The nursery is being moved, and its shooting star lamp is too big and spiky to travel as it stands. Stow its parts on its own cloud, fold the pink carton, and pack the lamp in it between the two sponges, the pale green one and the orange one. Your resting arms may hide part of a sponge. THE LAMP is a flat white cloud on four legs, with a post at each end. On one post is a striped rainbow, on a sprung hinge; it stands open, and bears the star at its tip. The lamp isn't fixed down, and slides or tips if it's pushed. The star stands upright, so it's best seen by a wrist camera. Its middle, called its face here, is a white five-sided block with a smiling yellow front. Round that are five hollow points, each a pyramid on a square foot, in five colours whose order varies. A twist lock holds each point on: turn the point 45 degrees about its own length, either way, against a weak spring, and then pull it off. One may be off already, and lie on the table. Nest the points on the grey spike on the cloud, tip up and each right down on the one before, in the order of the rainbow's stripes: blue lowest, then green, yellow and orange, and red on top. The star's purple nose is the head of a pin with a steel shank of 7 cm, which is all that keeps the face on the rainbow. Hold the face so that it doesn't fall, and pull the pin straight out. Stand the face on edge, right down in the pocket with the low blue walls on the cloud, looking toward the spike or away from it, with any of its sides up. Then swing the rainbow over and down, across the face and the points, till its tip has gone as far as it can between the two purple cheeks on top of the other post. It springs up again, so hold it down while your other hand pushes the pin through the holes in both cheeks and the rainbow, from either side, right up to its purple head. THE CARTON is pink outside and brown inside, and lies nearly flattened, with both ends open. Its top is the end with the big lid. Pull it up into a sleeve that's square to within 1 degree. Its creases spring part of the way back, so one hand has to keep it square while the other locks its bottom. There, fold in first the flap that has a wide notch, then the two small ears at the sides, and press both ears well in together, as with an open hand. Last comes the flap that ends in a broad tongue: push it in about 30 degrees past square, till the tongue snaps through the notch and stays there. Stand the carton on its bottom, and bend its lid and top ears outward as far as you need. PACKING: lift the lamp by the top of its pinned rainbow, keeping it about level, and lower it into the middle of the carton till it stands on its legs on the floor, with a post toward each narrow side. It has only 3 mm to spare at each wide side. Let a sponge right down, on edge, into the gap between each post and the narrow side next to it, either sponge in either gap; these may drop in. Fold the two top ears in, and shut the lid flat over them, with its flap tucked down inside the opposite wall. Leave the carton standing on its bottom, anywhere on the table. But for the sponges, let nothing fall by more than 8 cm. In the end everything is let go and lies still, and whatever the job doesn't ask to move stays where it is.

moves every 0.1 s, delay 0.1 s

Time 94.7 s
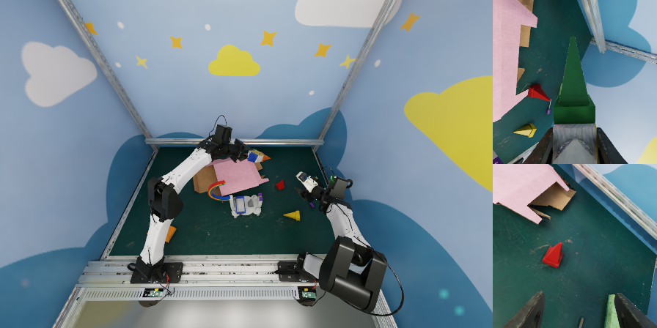C550 R566663359463552577565455561064 L509646389579552532536418545038

R463460519514495482500
R469461517515497484500
R474462515516498487500
R483464514515500489500
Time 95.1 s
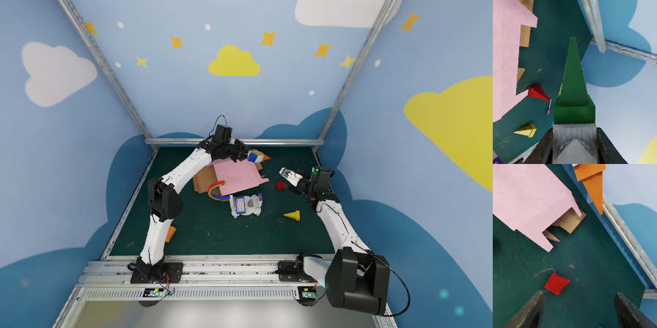C550 R550657362461552576551443565064 L509646389579552532536418545038

R481461512517500491500
R477458510519499491500
R469455508521498492500
R477458508519499493500
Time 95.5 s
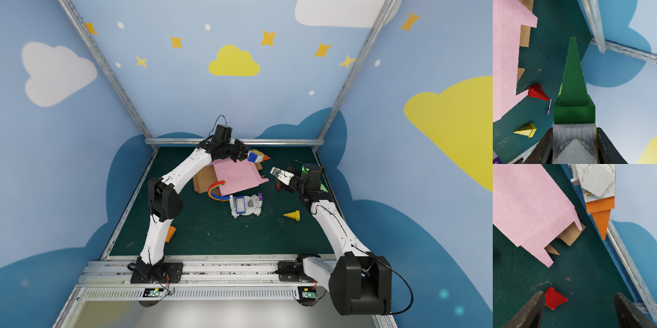C550 R540653362459547578542435563064 L509646389579552532536418545038

R478459506519500495500
R476458504519500496500
R470455501521499497500
R476459501519500498500
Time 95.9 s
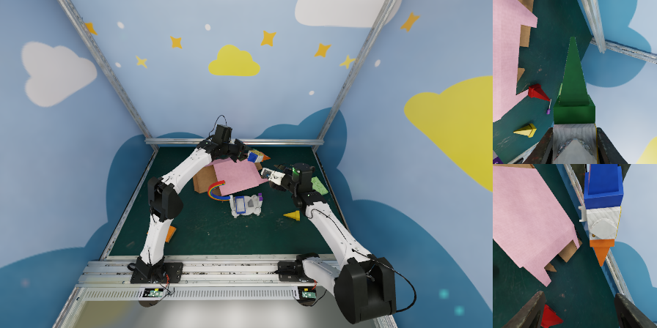C550 R529647361455541579536427558064 L509646389579552532536418545038

R481461503518501499500
R483465504517502499500
R483467504516502500500
R484469504515502500500
